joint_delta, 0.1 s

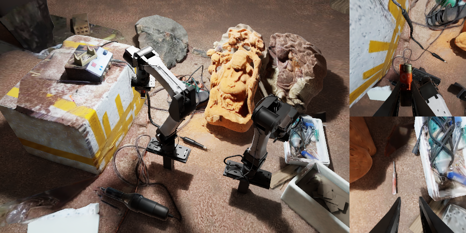R joints -25 85 30 -10 -10 -22, 272 -291 139, 44 -2 -90, -2 -100 1, 36. L joints 64 65 84 -94 5 41, 94 353 402, 19 18 -97, 39 -92 -9, 22. Camera -767 -130 1309, 63 24 -74, 35 -94 0

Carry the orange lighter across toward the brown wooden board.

R500500500500500500501 L408459445518473420495
